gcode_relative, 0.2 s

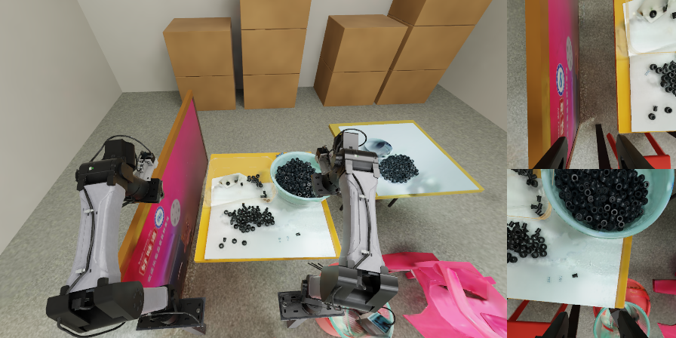R 270 -280 281, 40 0 -92, 7 -100 3, 44. L 277 262 284, 42 -3 -91, -6 -100 0, 44. Camera -130 -35 831, 67 -4 -74, -6 -100 0

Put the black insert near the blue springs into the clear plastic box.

T1 G91 G1 X-4.9 Y8.5 Z-34.7 A-2.6 B3.6 C14.1 S31.1
T2 G91 G1 X-12.6 Y-37.4 Z-38.8 A1.5 B3.9 C-8.7 S34.3
